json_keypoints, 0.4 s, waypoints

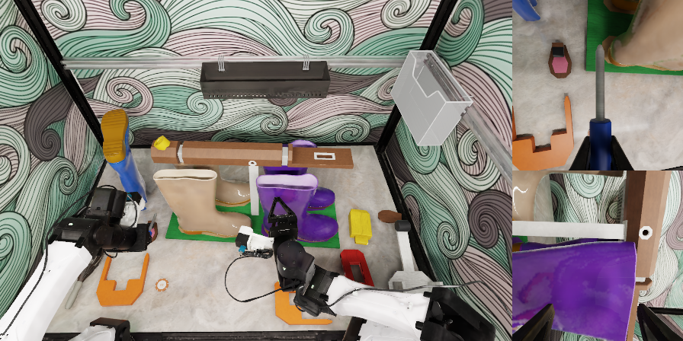R 280 -103 237, 99 12 -4, 4 3 100, 80. L 237 255 164, 39 -16 -91, -4 -99 16, 18. Camera -127 -56 888, 64 1 -77, 0 -100 -1
{"right": {"points": [160.4, -117.1, 242.3, 277.6, -104.6, 187.2, 281.4, -101.6, 287.4]}, "left": {"points": [190.3, 274.1, 273.2, 236.4, 236.3, 167.3, 237.8, 273.4, 161.4]}}

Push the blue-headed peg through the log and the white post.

{"right": {"points": [160.4, -117.2, 242.1, 277.5, -104.7, 186.4, 281.4, -101.6, 287.7]}, "left": {"points": [169.3, 175.1, 342.9, 213.4, 126.2, 242.0, 214.0, 145.0, 235.2]}}
